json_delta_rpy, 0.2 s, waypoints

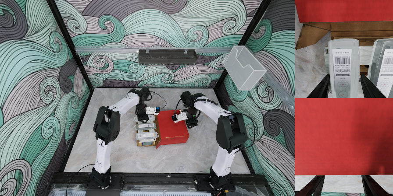R 335 -201 98, 1 -5 -100, 100 10 0, 69. L 365 93 98, 2 -14 -99, -99 -10 0, 57. Camera -122 68 884, 65 1 -76, 1 -100 0

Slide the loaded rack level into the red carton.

{"right": {"position": {"x": -0.2, "y": -0.1, "z": -0.1}, "rotation": {"roll": 0.0, "pitch": 0.1, "yaw": 0.0}, "grip": 0.75}, "left": {"position": {"x": 0.9, "y": -1.7, "z": 4.1}, "rotation": {"roll": -0.7, "pitch": -0.7, "yaw": 0.1}}}
